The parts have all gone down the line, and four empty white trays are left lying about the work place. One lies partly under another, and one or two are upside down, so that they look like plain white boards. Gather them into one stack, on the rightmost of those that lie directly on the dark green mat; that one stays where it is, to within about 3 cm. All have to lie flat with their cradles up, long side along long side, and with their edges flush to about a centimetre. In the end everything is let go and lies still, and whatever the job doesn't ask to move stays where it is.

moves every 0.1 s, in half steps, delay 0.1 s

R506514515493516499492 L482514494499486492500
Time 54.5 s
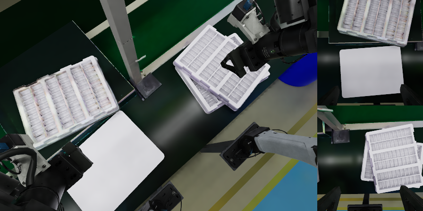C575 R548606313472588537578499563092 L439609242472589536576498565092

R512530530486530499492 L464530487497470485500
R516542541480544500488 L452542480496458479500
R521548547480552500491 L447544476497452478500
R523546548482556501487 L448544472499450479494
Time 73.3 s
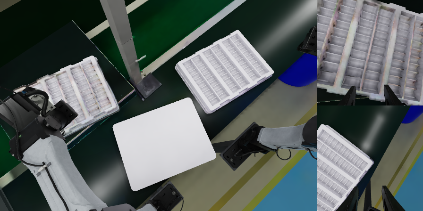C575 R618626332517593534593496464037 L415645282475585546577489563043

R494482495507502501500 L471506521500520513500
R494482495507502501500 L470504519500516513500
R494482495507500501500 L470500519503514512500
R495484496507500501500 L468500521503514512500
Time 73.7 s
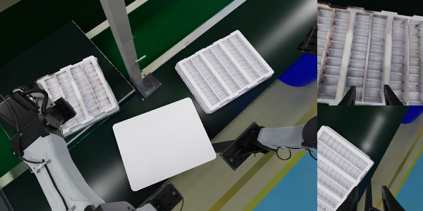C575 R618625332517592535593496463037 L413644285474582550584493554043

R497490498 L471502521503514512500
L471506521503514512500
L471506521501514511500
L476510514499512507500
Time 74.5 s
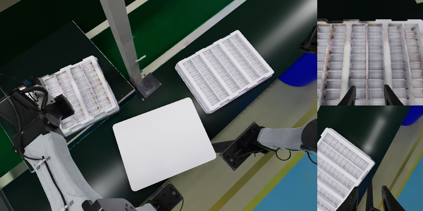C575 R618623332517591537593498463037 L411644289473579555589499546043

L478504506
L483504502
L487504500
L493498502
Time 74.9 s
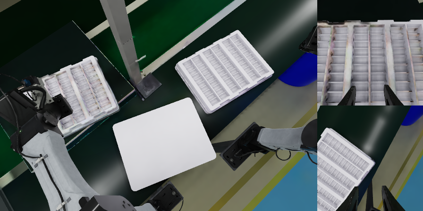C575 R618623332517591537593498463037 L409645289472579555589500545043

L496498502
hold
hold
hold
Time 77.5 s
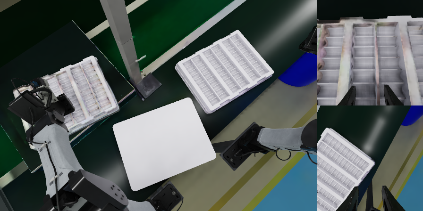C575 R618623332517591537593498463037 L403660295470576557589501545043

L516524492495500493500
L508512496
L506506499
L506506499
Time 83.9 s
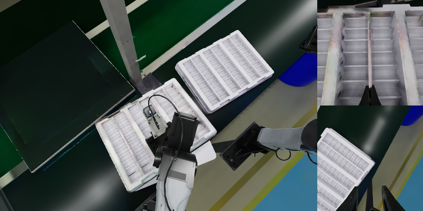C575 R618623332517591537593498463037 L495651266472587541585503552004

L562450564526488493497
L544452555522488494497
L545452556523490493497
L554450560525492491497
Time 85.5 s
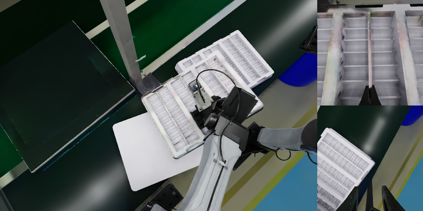C575 R618623332517591537593498463037 L534649290489583555586480547004

L579458574517516491497
L560462557513514493497
L555464563513518500497
L556462574515520504497
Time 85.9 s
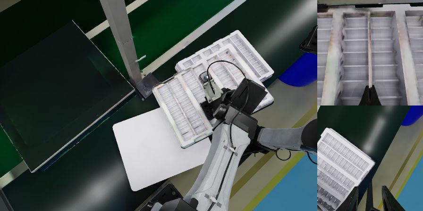C575 R618623332517591537593498463037 L543650297495582557588476542004

L563464588515524507497
L546466564513520505497
L535470568511520511497
L529470573512520517497
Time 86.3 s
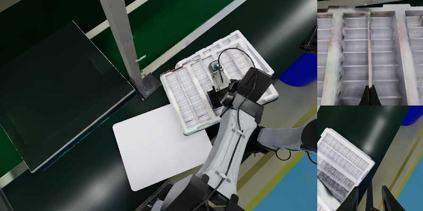C575 R618623332517591537593498463037 L550651307498581558592479533004

L525472575511518519497
L509480563508516522497
L500476558508512522497
L495472555511510521497
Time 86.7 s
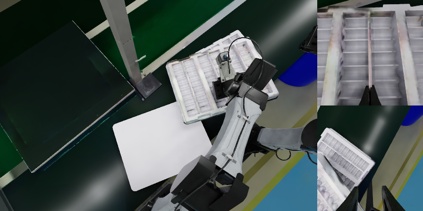C575 R618623332517591537593498463037 L555654314497582558596487523004

L492470549512506517497
L487470546512504517497
L484468543512502514497
L484468543512502514497
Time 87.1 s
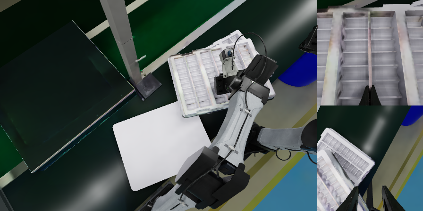C575 R618623332517591537593498463037 L557656318494581558598494518004

L482468542510502513497
L481470544510502513497
L482468539510500510497
L484466533511498509497
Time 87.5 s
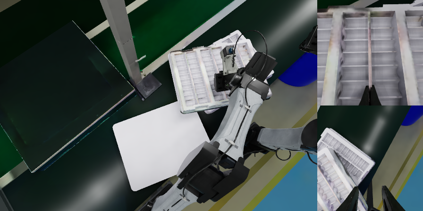C575 R618623332517591537593498463037 L556657320492582557599499515004

L485462529511498506497
L486460527512498504497
L486460527512498504497
L487462526513496503497
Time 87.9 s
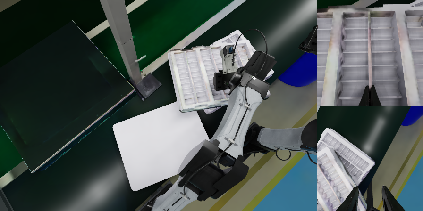C575 R618623332517591537593498463037 L556657321491581557599501514004

L488468521510496503497
L492480514506498502497
L497488508
hold
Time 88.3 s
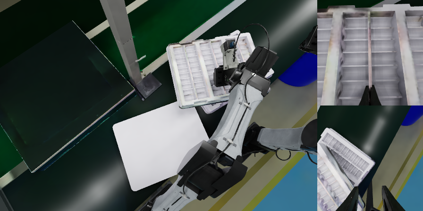C575 R618623332517591537593498463037 L554652324489578561599502516004

hold
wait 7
L500528500
L500548500
L498554496
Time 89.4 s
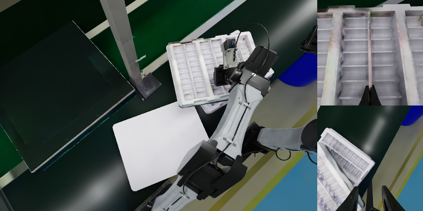C575 R618623332517591537593498463037 L554653325489577562599501516004

L496556492
L497550495
L498544496
L498542493
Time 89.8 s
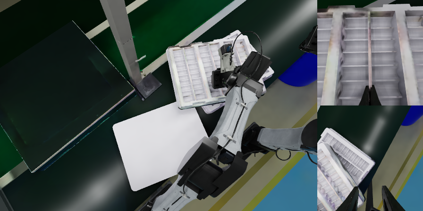C575 R618623332517591537593498463037 L554660325489578562599501516004

L498538493
L497534495
L498532496
L498532496
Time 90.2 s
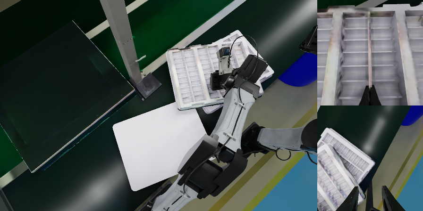C575 R618623332517591537593498463037 L554663325489578562599501516004

L498532493
L498532493
L498526493
L497520495
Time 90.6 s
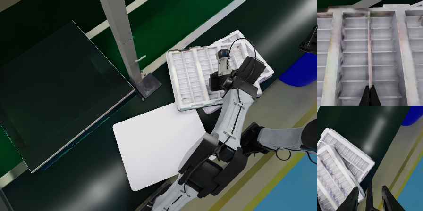C575 R618623332517591537593498463037 L554666325489578562599502516004

L498516496
L498516496
L498516496
L498514496
L498512496
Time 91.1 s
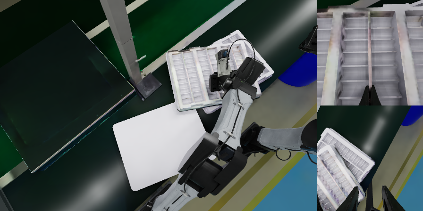C575 R618623332517591537593498463037 L554667325489578562599502516004

L500508497
L500504497
hold
hold
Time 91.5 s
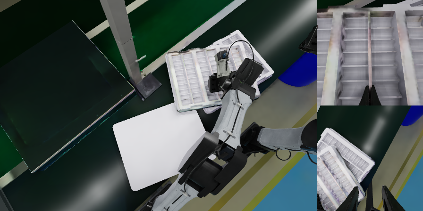C575 R618623332517591537593498463037 L554668324488578561599502516004

hold
hold
L500500500500500500535
L500500500500500500535
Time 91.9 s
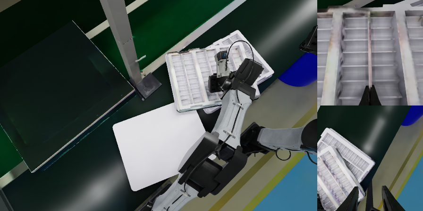C575 R618623332517591537593498463037 L554668324488578561599502516010

L500500500500500500521
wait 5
L502490504
L501482508
L502466514
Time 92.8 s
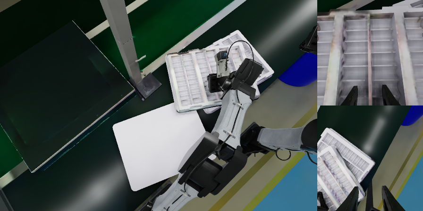C575 R618623332517591537593498463037 L554668324488579561599503516038

L505452519
L505432519
L507422513
L507410508
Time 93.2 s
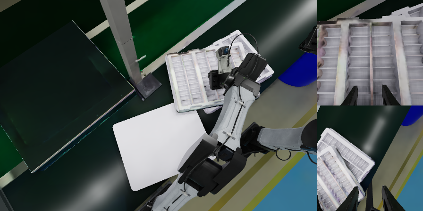C575 R618623332517591537593498463037 L553661325487579560599504516038

L506402502
L504412498
L497426475504502498506
L491440450502504501506
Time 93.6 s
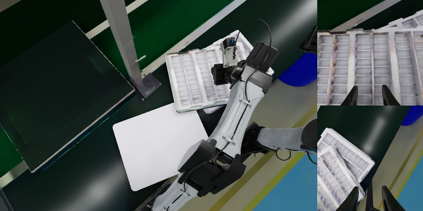C575 R618623332517591537593498463037 L553651325487580559599504516039

L489448446
L484442436503504500505
L482446425503504502505
L486452430503504502500
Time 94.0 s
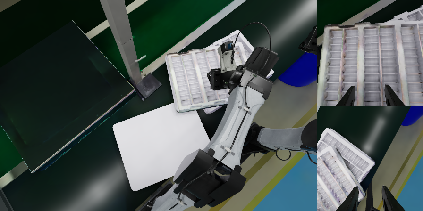C575 R618623332517591537593498463037 L548648316485582556598507516047

R472510503493494499500 L487456436506504502505
R442520506486486502500 L481464434506502502505
R420528508480482502500 L476468427505502504500
R442524506483488502500 L484464449
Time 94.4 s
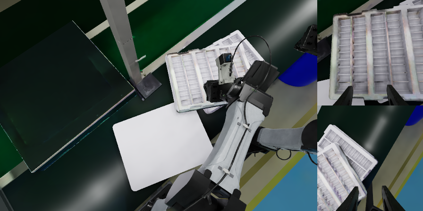C575 R612624332514592536595497468037 L544647305484583554599511513052

R445526505484490500500 L482466448506500502505
R438528502483488499500 L477476439505500504505
R420532501480482500500 L471482424502500507500
R444528500482490501500 L482476445505500504500
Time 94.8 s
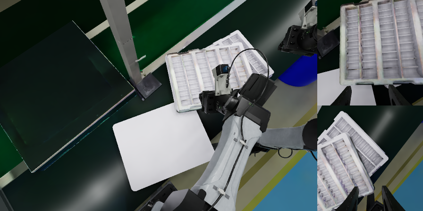C575 R601627334510595530598497478037 L540647295482583552598515512057

R446528498483490499500 L482480445506500505505
R438528498483488499500 L476490433504502508505
R421530497483484499500 L473496418503502510500
R444526497486490499500 L482486442505502504500
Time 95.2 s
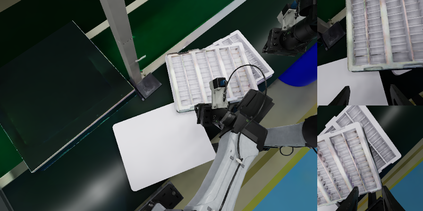C575 R590631334506597523599496488037 L536649285479583551598519509061

R445526495484490498500 L486488443505504507506
R438530492481488498500 L486498433504506511506
R422534492481484498500 L489504417505510514500
R442522496488490499500 L490496439505506509500
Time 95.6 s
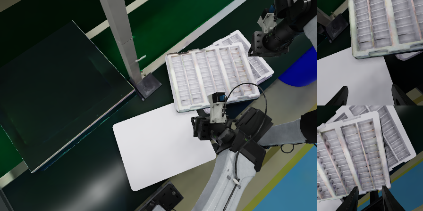C575 R579636333504599515600496497037 L534651274477583551597524505067

R442520493488490499500 L496494444507510511505
R435524489486488499500 L501498440509516512505
R419530487483484499500 L505504425508522516500
R439522493488490499500 L501496447507514511500
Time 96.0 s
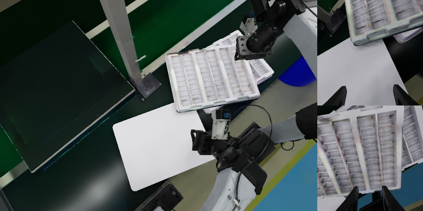C575 R569640331504600508600496506037 L534654263476581553595531496071

R439516493492490501500 L505492455510514510500
R432516490492488501500 L507494455510518510500
R414524486488484503500 L513498444509524515500
R436518491489490501500 L507494462508516509500
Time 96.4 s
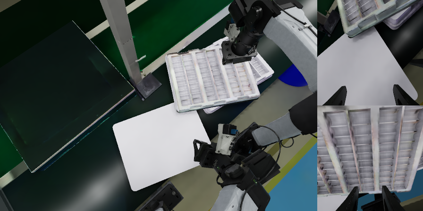C575 R559645329504600503599495515037 L536656254477579557591537485071

R462508496493496502500 L510498457511522511500
R483496502 L513502444512530517500
R488492503 L517510432513538523500
R488494503 L517512437514536524500
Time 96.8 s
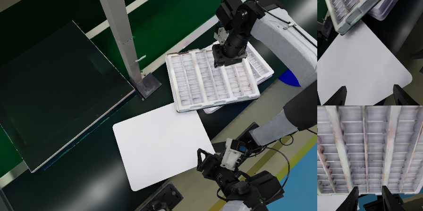C575 R554647328504600499598497518037 L540659245481576562584546470071

R488494503 L509518446515534527500
R489496501 L504524452515534530500
R493500499 L494534459514532534500
L490536464514530537500
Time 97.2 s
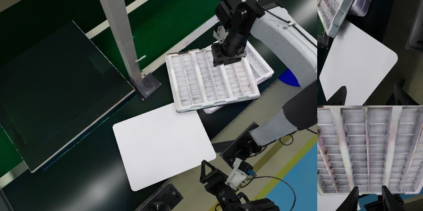C575 R552646329503600500598497518037 L542664235484571569568559456071

L480540474514526541500
L475544480512522543500
L469540488512518540500
L469532494510516536500
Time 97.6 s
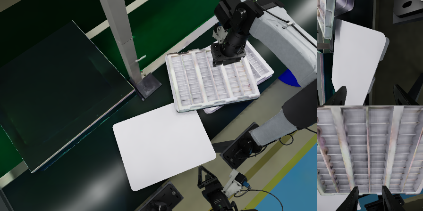C575 R552646329503600500598497518037 L538672230478564574545574450071

L474524497511512529500
L487512500509510517500
L490508500507508513500
L492506501506508512500
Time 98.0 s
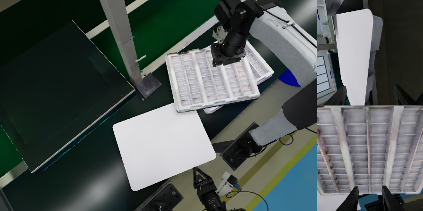C575 R552646329503600500598497518037 L532677229471558576530581450071

L490508500506508515500
L490506500506508515500
L490506500506508512500
L490504500506508512500
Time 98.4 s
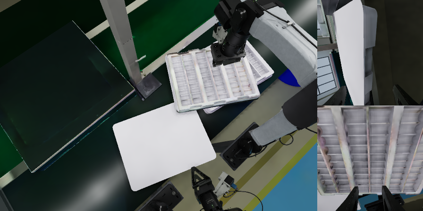C575 R552646329503600500598497518037 L530679229469555577524583450071

L492504501506508512500
L497502500505508509500
L500500500503506505500
L504496501503506502500
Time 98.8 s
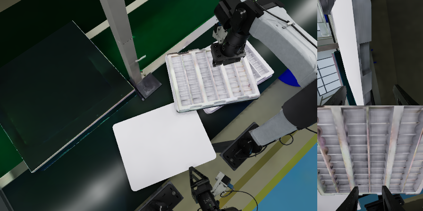C575 R552646329503600500598497518037 L528680229466552578518585451071

L504496501504506501500
L504496501504506501500
L504496501504504501500
L504496501
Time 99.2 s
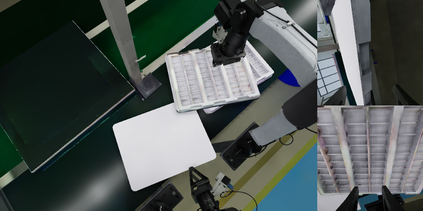C575 R552646329503600500598497518037 L528680229467552579516586451071

L503498500
hold
hold
hold
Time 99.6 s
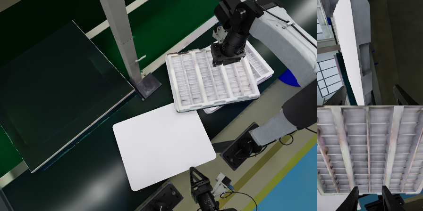C575 R552646329503600500598497518037 L528680229468551580515586452071

hold
R501530498 L496500512
R500558497 L492502527
R502556491 L491502524
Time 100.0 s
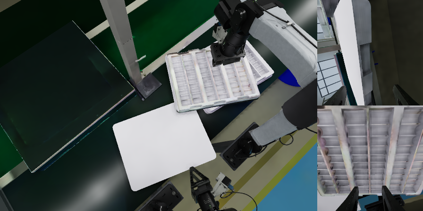C575 R552648329503600501598497518037 L529681230468551580516586452071

R504560482 L486498527
R500560490 L490496525
R504564485 L489496527
R504546485 L494494518
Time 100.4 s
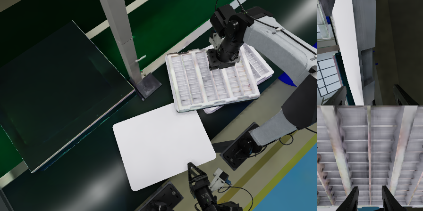C575 R551656329502600501598497518037 L527682233468551580517586452071

R505536487 L491496521
R503532490 L490498525
R504534488 L488496529
R505534487 L491492518
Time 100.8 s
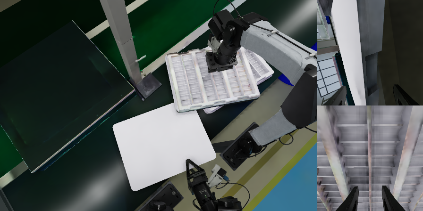C575 R551660329502600501598497519037 L525682237468551580517586452071

R505534487 L495492509
R506534489 L498494506
R506530489 L498496506
R504530488 L499496504
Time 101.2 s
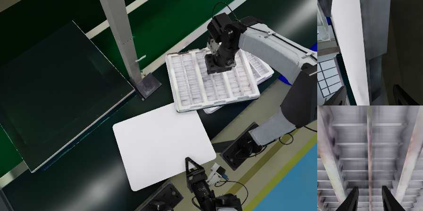C575 R551663329503600501598497519037 L525682238467550580514586452071

R506530489 L499496504
R505528487 L499496504
R505522487
R505518487
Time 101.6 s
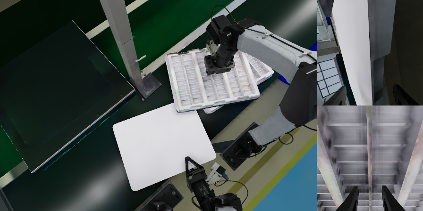C575 R551665329503600500598497519037 L525681238468551580515586451071

R506516489
R506516489
R506516489
R505512491
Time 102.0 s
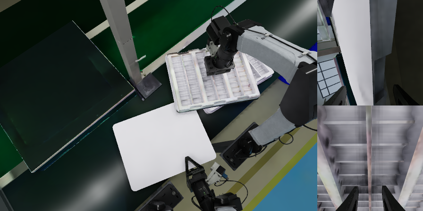C575 R552666328503600500598497519037 L525681238468551580514586451071

R502508494
R501504498
hold
hold
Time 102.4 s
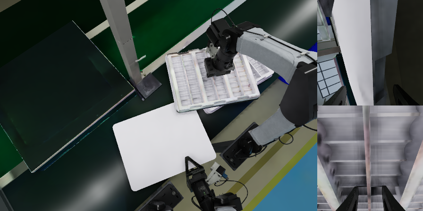C575 R552667327503600499598497518037 L524681238468551580515586451071

hold
R500500500500498500463
R500500500500498500463
R500500500500498500487
hold
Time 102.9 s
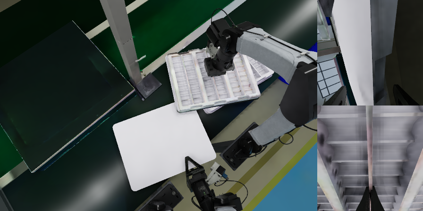C575 R552667327503600499598497518004 L525681238468551580515586451071

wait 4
R500490500
R500480500
R503462502 L500500500500500500460
R505444509 L500500500500500500460
